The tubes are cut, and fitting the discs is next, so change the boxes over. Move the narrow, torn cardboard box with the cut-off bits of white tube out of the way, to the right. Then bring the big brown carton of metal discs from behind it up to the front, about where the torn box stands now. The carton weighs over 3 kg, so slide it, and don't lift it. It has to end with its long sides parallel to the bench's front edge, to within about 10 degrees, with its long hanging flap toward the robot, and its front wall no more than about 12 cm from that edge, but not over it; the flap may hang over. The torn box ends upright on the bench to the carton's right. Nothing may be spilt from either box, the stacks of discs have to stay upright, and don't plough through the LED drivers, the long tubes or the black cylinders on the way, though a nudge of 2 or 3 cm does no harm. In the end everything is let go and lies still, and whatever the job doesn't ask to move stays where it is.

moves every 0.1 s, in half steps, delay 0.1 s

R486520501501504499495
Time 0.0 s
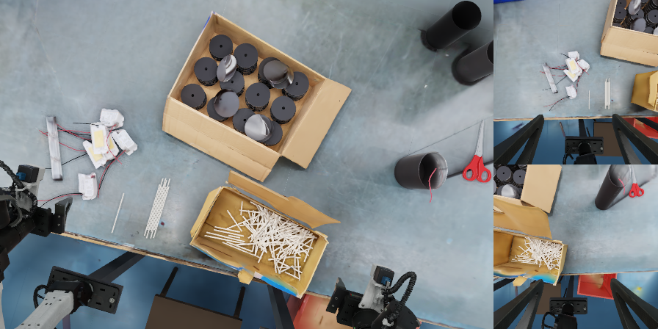C588 R565734190513590542596500471094 L394732240513588546596500473094

R473538500504506498495
R462552501505510497490
R462546501511514494490
R468540506516520491490
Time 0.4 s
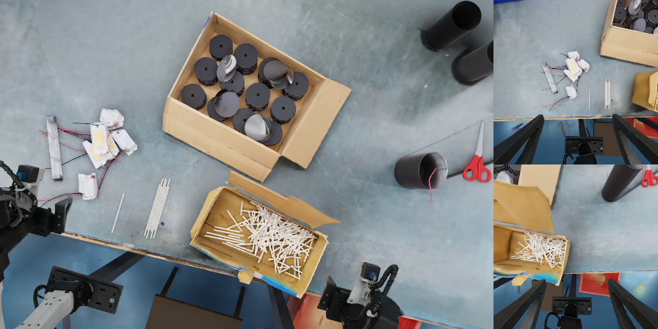C588 R559743189511591539596501472084 L394732240513588546596500473094

R474544509518522492490
R477546511518524492490
R480546514518524492490
R482546514519524490490
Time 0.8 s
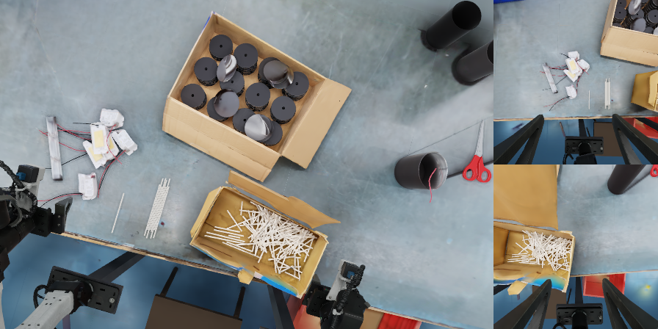C588 R551753188514590541594500467070 L394732240513588546596500473094

R487546515519524490490
R499524513518522492490
R504518514518520492490
R506516514518520492491
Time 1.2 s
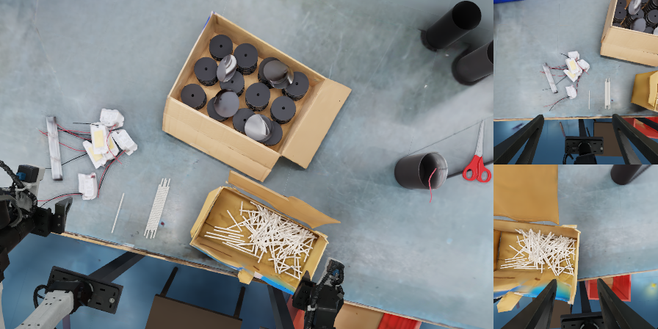C588 R547763188518589542592499461055 L394732240513588546596500473094

R502524510515516492495
R503516508514514494500
R508508509514514494500
R508504509514512494500
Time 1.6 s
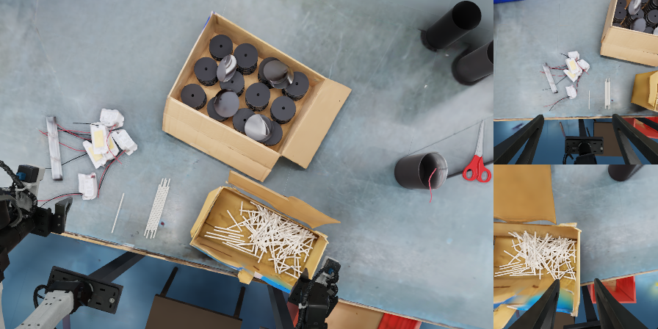C588 R546769189522587544590499456049 L394732240513588546596500473094

R507504507511510494500
R509506505511508494500
R509504505511508494500
R507506504510508495500
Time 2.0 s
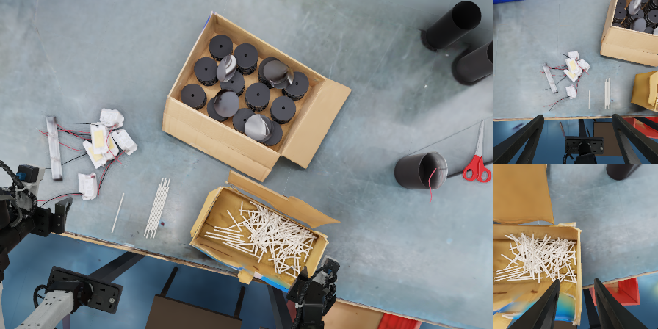C588 R546772189523586544589499454048 L394732240513588546596500473094

R506502505510508495500
R506496505510508495500
R507492504508506494500
R507490504508506494500
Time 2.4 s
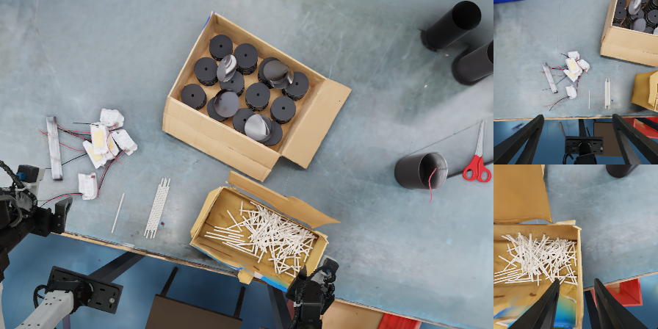C588 R546774189524586545588500453048 L394732240513588546596500473094

R509490502507504495500
R509490502507504495500
R507492501504504496500
R506494500
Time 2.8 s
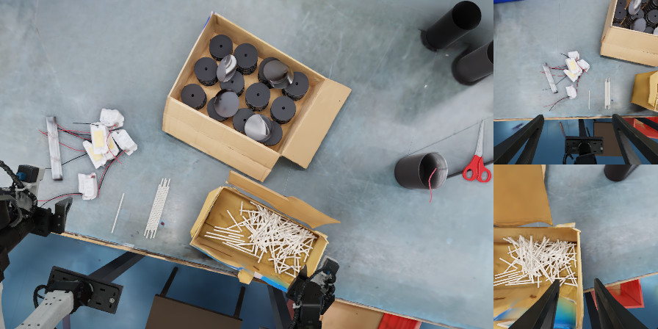C588 R546772190526584547588500452048 L394732240513588546596500473094

R503498500
hold
hold
hold
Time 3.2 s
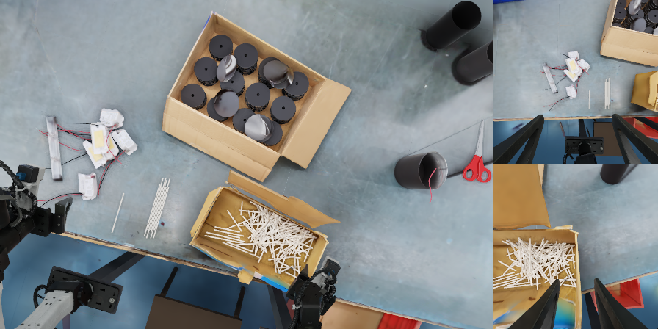C588 R547772190527584547587499451048 L394732240513588546596500473094

hold
R499520499
R499538499
R497558497
R497562500
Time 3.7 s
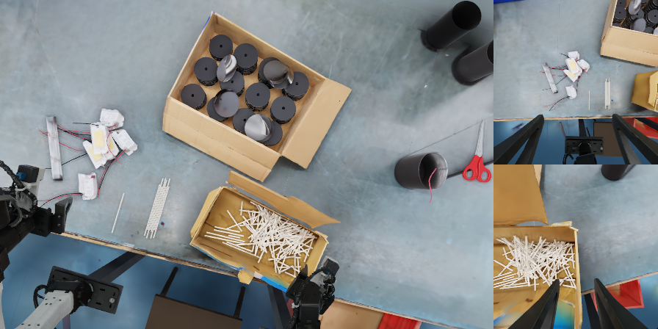C588 R547776189527585546587498451048 L394732240513588546596500473094

R498554506506500500460
R499548510507500501460
R502526513508500500480
R505512510
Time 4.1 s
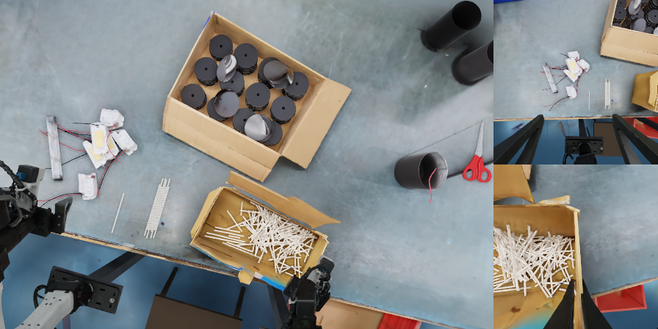C588 R546787188527585546587499452007 L394732240513588546596500473094

R506502508
R509500505
R518502500
R525504496
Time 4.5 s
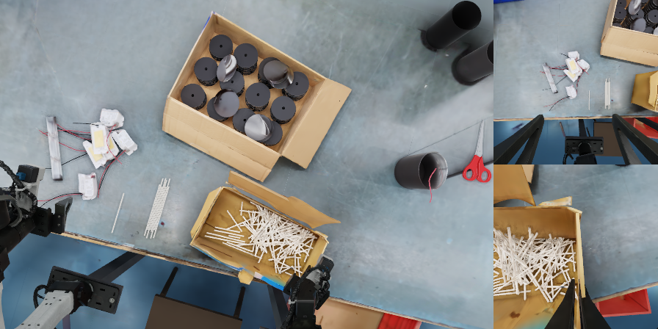C588 R546787189527584548587500451006 L394732240513588546596500473094

R536504492
R543504488
R552504487497492500500
R553504488497488500500
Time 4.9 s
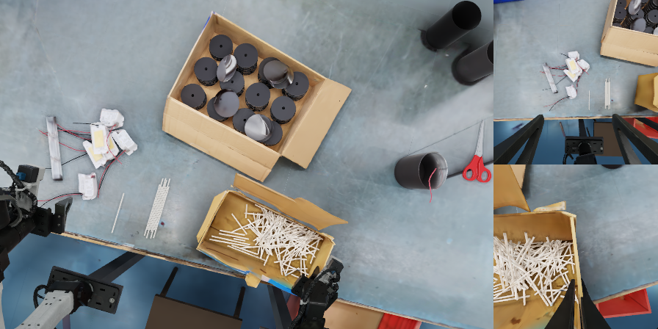C588 R554786188529583548586500448006 L394732240513588546596500473094

R563506486497484500500
R569506486497480500500
R550506491497480500500
R549508496497478500500
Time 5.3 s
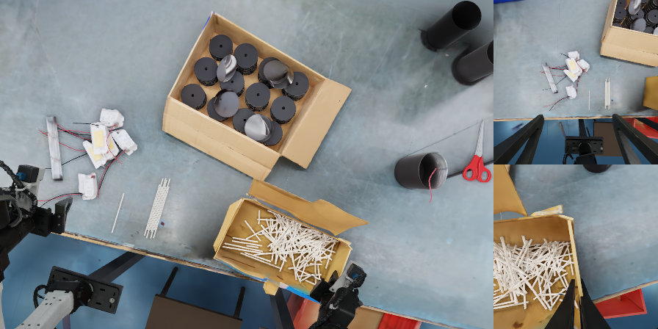C588 R567787184529583547585500448006 L394732240513588546596500473094

R557504500499476501500
R551500500501480501500
R562492499501482499500
R569490500503480497500
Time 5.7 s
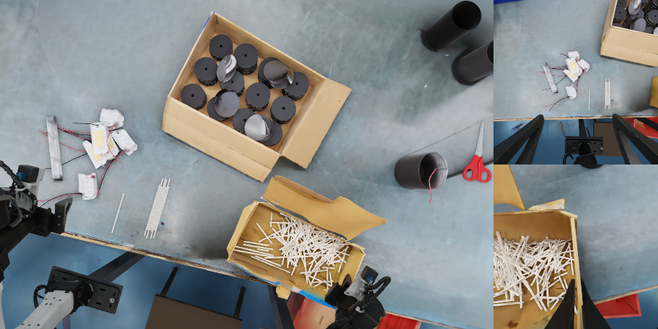C588 R574789182524585547588501453006 L394732240513588546596500473094

R563488505503484497500
R570488503504482496500
R574488501504480496500
R567488500503484497500
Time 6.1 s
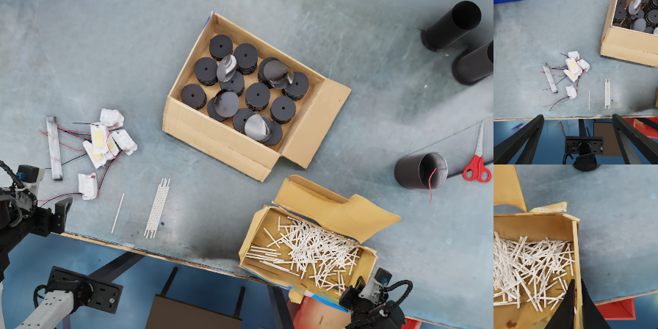C588 R582789181522585548590502456006 L394732240513588546596500473094

R574488501504484496500
R577488501504482496500
R567488500505484497500
R571488499505484497500
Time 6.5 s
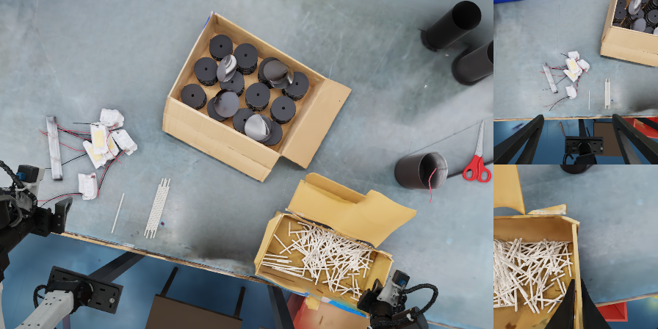C588 R596789179522585547591500458006 L394732240513588546596500473094

R572490497506482500500
R564488501506484500500
R569490497506484500500
R569492497507482501500
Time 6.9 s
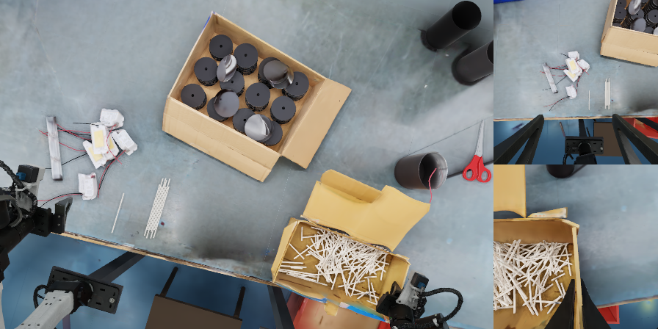C588 R605788177521585548592499461006 L394732240513588546596500473094

R559492499507484501500
R566492495507486501500
R566492495506484502500
R558492498507486504500
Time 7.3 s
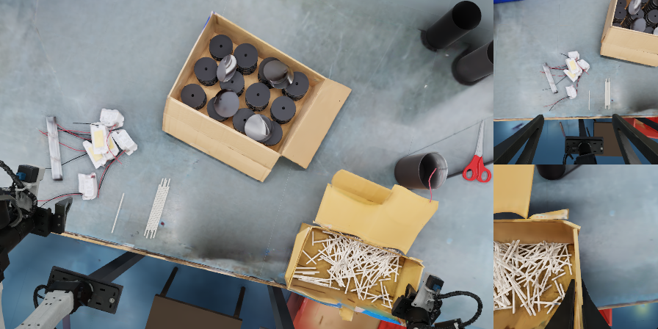C588 R615788176520585548594498465006 L394732240513588546596500473094

R563494495507486504500
R565496493507484504500
R555498495509486505500
R563498492509486505500
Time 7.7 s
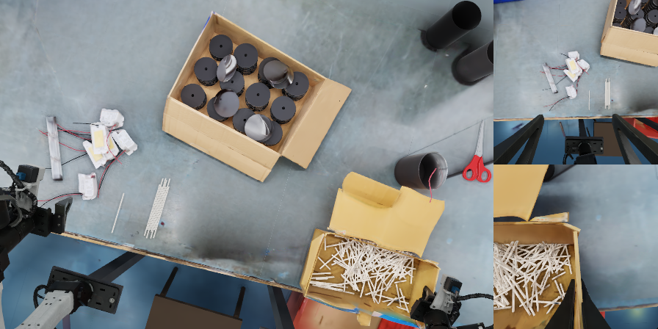C588 R627788174519585549595497468006 L394732240513588546596500473094

R563500489507486507500
R553500494507486507500
R557500490509490505500
R559502491509490508500
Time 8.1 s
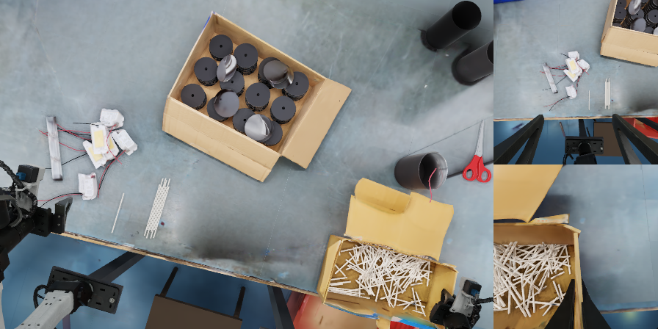C588 R638787172518585549596497471006 L394732240513588546596500473094

R552502493509492508500
R555504490510492506500
R546506490509494508500
R550506491509494508500
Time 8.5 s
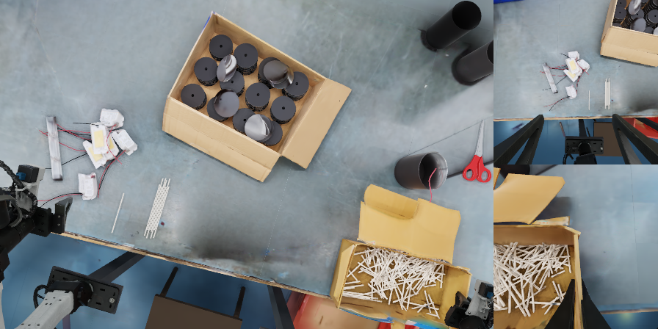C588 R648787171517585549596496473006 L394732240513588546596500473094

R546508490509494508500
R535510491508494509500
R525512490509494511500
R518514492509496511500
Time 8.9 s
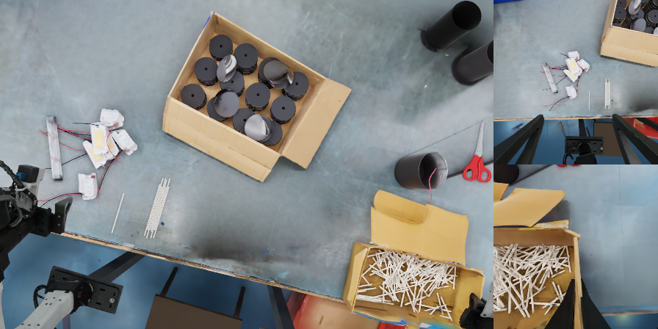C588 R657786170517585549596496473006 L394732240513588546596500473094

R515514492508496509500
R515516492509496508500
R515516492509496508500
R516516491509496508500
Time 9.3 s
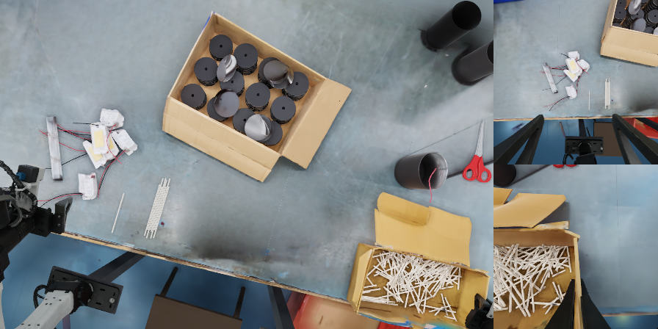C588 R659786170516585550596497474006 L394732240513588546596500473094

R512516492507496507500
R507514493507496507540
R500514494507496507540
R498514493508498509540
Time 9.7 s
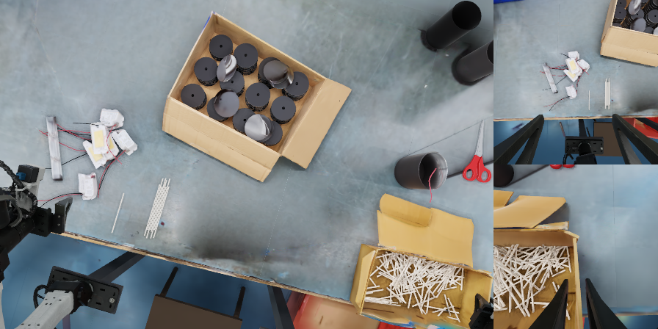C588 R661785169517585550596496474045 L394732240513588546596500473094

R496518496508496509535
R494518498508496509526
R491520498506496511509
R491522498506496511500
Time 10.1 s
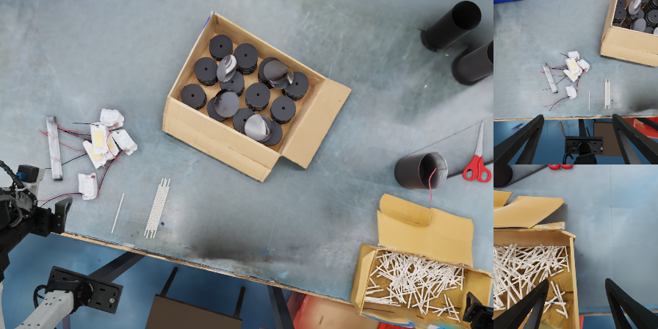C588 R662785169518585550596495474080 L394732240513588546596500473094

R492518500508498509500
R490510502508498509500
R490500505506498505500
R493496507
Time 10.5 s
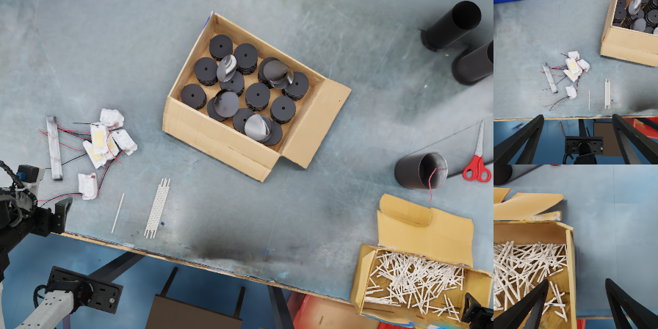C588 R662788168515584552597499474080 L394732240513588546596500473094

R496498504
R497498503
hold
hold
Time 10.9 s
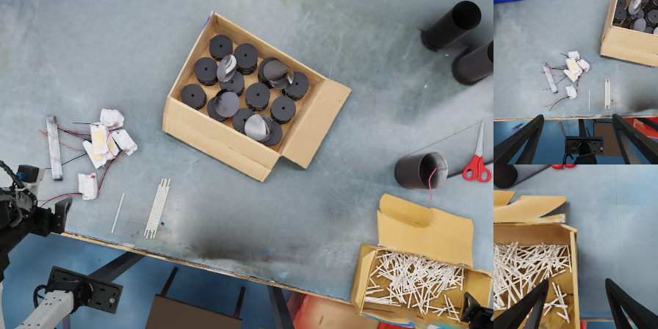C588 R661787168513584553597501475080 L394732240513588546596500473094

R498476490
R496452478
R492428466
R489416458
R469420459500498500500
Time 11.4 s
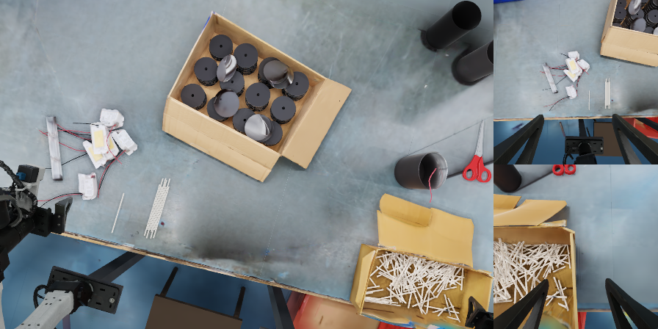C588 R662779165515583553597499474080 L394732240513588546596500473094

R453422469499494501500
R428432484497488497500
R415418496498484490500
R404418508498482482500
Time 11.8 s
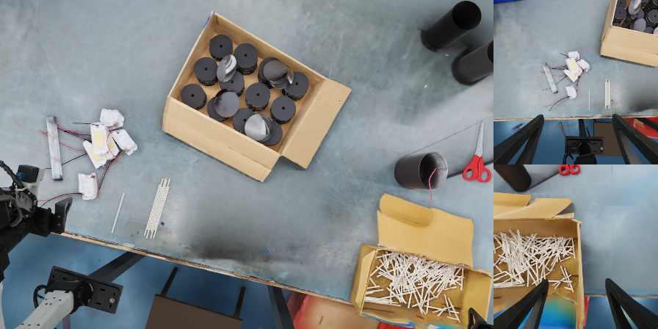C588 R656775161510584553597502477080 L394732240513588546596500473094

R410426517499480477500
R416448525497480476500
R423462533499478475500
R425468533499480475500
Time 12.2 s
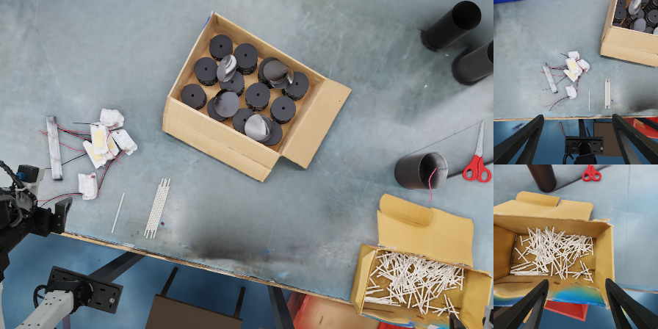C588 R637767163508584553599499487080 L394732240513588546596500473094

R427466528497480473500
R428462527497482470500
R426464526497482470500
R426468523496482472500
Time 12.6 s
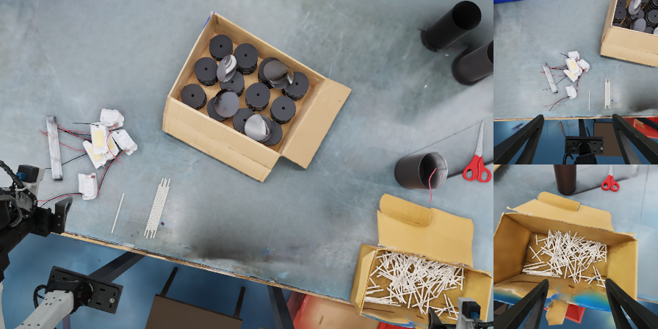C588 R625765168508584554600494496080 L394732240513588546596500473094

R428470521494484473500
R427474518493484475500
R425478519493484475500
R424480516493484475500
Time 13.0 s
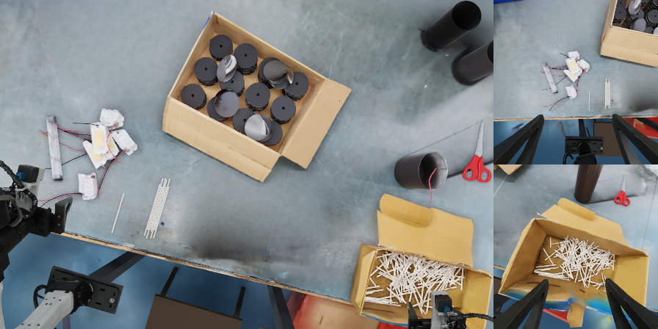C588 R610761173508583555599486507080 L394732240513588546596500473094

R424480516493486475500
R426480514493486475500
R426482514494488476500
R429484514494488476500
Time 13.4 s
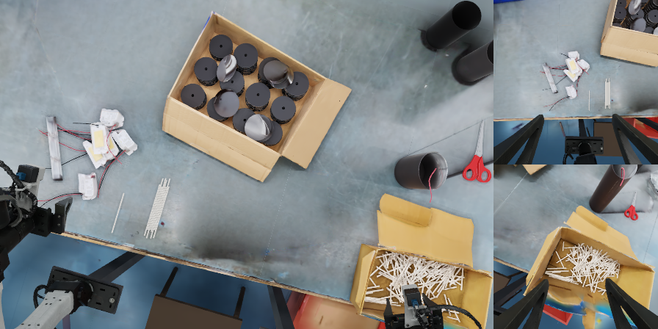C588 R597759177508584554596480518080 L394732240513588546596500473094

R429486514496490478500
R430486515496492478500
R432488517495494479500
R433488521496494478500 L514508515501502499495
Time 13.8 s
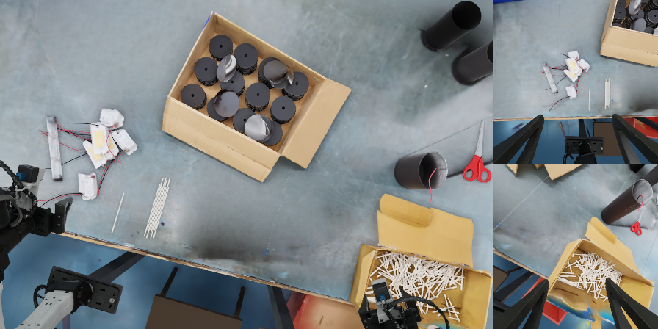C588 R581756181507584554591473531080 L394732240513588546596500473094

R438492522496496478500 L529518531504504498495
R441494525497498479500 L541528547505504497490
R445494529497500479500 L550534561508504497490
R449494533499500477500 L551530569511502497490
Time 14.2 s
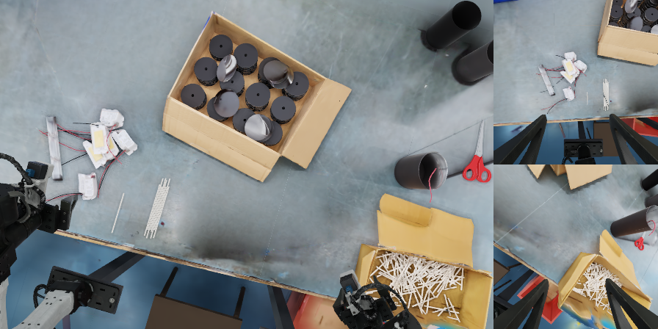C588 R566756187505585552585469542080 L399736244516588544595498469082

R452494535502502477500 L551526572514500496490
R457494539504502477500 L550524574515500498490
R460492545506504476500 L550524574515500498490
R463490550507504477500 L550526574515500498490
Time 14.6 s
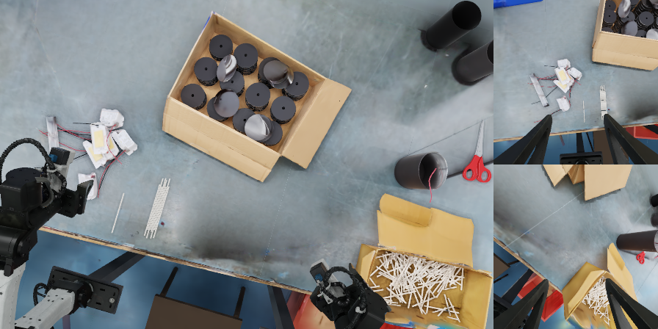C588 R553756193504586550578466552080 L408741252519587546594498466068

R465492557507504477500 L551526575515500498490
R470494567507504477500 L551526575515500498490
R470488575510504477500 L551526575514500496490
R474478584516502476500 L551526572515500495490
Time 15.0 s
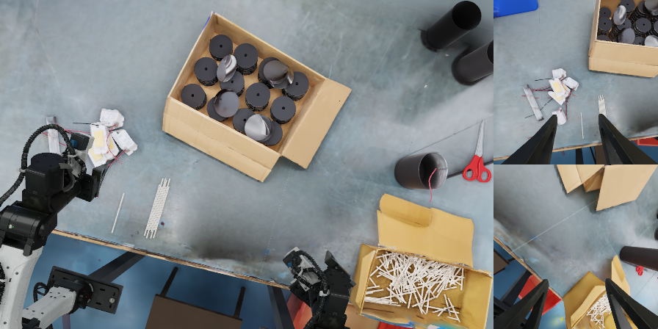C588 R543760199504589546572465560080 L415745260521585548593498464055

R475474588520502478500 L551526572515500495490
R477476592519500479500 L554526572517502496492
R476478593519498479500 L555526573517502496500
R475480598520498480500 L557526572515502498500
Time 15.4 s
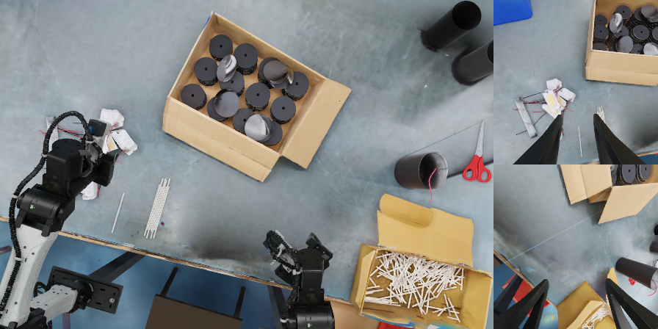C588 R535761209507589545565462566080 L422751268523583551592498461043

R475480598520496480500 L557524572515502495500
R476482599519496482500 L555518573517502496500
R476482602519494482500 L555510576519502493500
R475482601517492481500 L557502580522502493500
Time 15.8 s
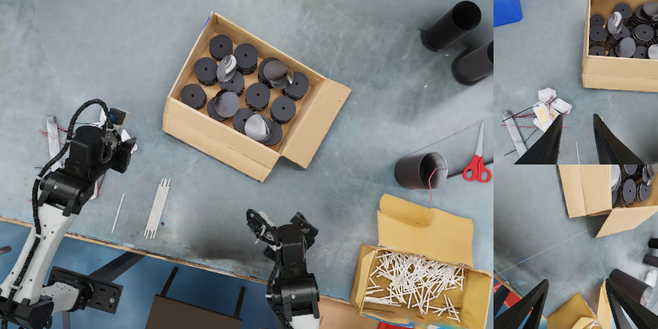C588 R528764223508589545557459571080 L430760277525582551591498458042

R472484601517490481500 L559498582522502493500
R472484601517488481500 L560500583522502493500
R472486598517488481500 L559502582521502492500
R473490596516488479500 L556506582521502492500
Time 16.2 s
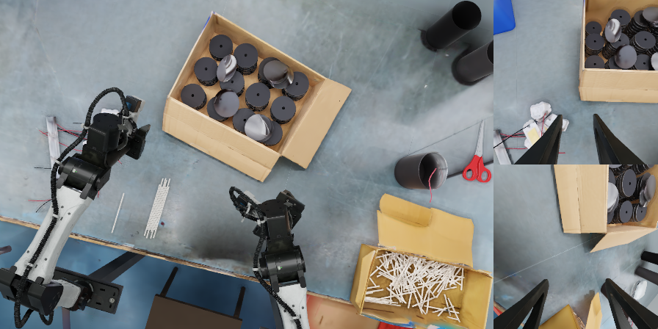C588 R521766236508589546549456576080 L438765286528580553589499455042

R473494596516490479500 L554508580521502492500
R476502596516494482500 L554510580521504492500
R481508590515500486500 L556508579521504492500
R494500567513502488500 L545498561519504493500
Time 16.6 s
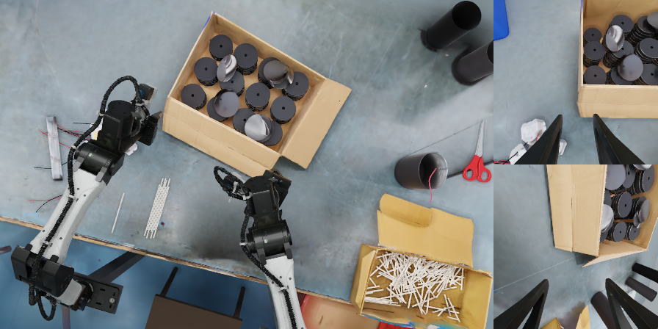C588 R515770248509588547541454579080 L444771296530577556589499454042

R499502561515504489500 L541496556518504495500
R502502555516506491500 L540492552515504495500
R500504557516506491500 L540494554515504495500
R502502552515506492500 L534498543512502495500
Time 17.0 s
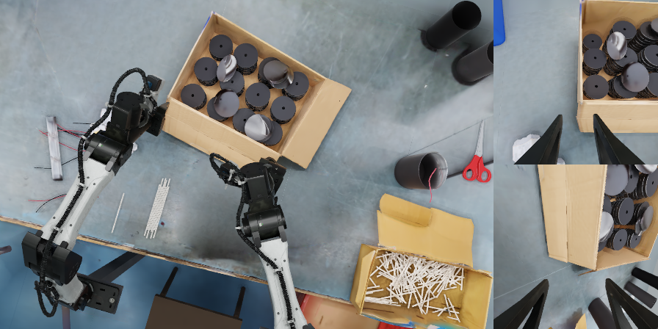C588 R514775254509588547541454579080 L447774302531575558589499454042

R504498549515506492500 L529500537511502497500
R505494545518504492500 L529494534511502497500
R507492541518504492500 L528490535511502497500
R508494539515506492500 L526490531511502497500
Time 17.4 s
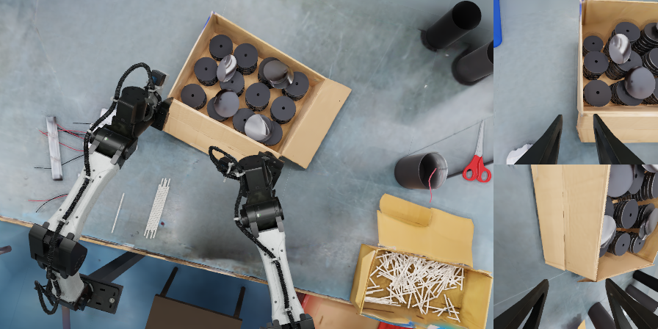C588 R513777257509588547540454579080 L449776304531575558589499454042

R509498538515506492500 L526492528510502498500
R511500539515506492500 L524496527510502498500
R512496538515506492500 L524498527510502498500
R512492535515506492500 L520496523507502498500
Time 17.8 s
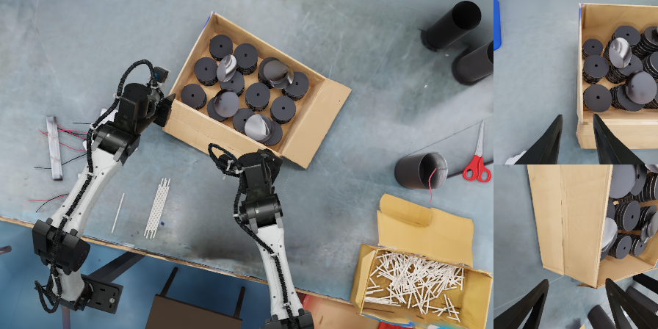C588 R513780259509588547540454579080 L450777306532575558588499453042

R512488532515506492500 L518492522508502497500
R513482530515506492500 L518488519508502497500
R513478530517506493500 L516490515507502498500
R512480529517506493500 L515490516507502498500
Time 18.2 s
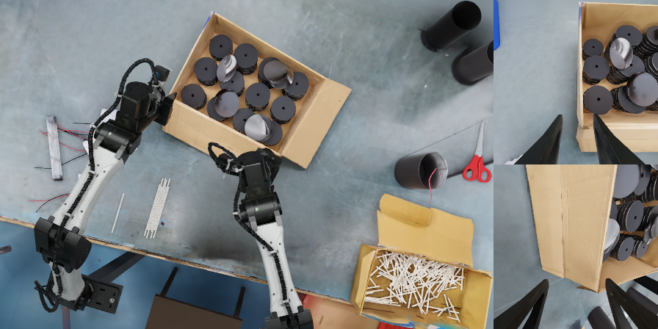C588 R513781260509588547540454579080 L451777307532575559588499453042

R510482528515506492500 L515490516508502500500
R511484523514506494500 L513494512507502498500
R511488518510506495500 L510498506
R508492509505504497500 L507496507
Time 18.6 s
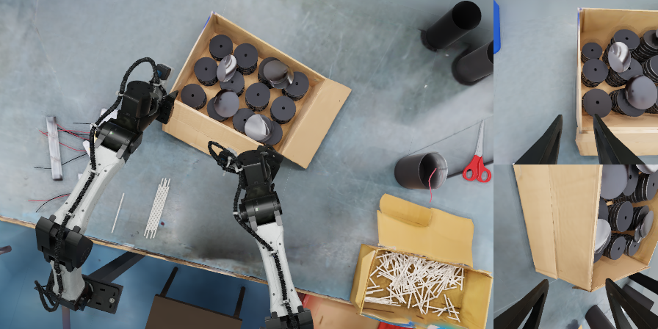C588 R514779263512585551540449576080 L452777308533573560588499453042

R502496504 L503496505
L500498503
hold
hold
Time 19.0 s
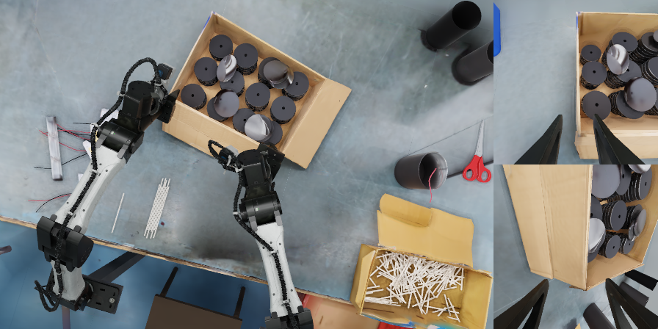C588 R515778263514584552540447575080 L453776309533572561588500452042

hold
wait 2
R502516507 L506514511
R501532517 L514526523
R501542523 L520534531
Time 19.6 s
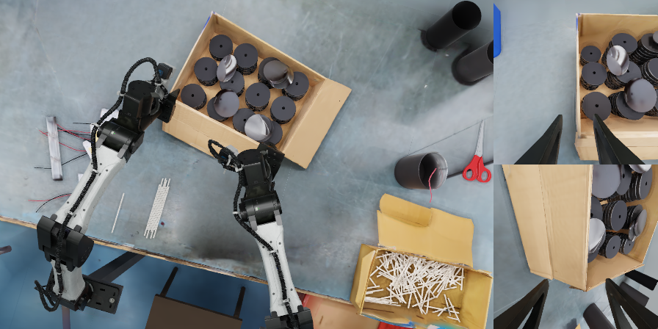C588 R514780264514584552540447575080 L454777311533572561588500452042

R500542524 L519538527
R501532523 L515530522
R501516523 L512516516
R503508521 L511508515
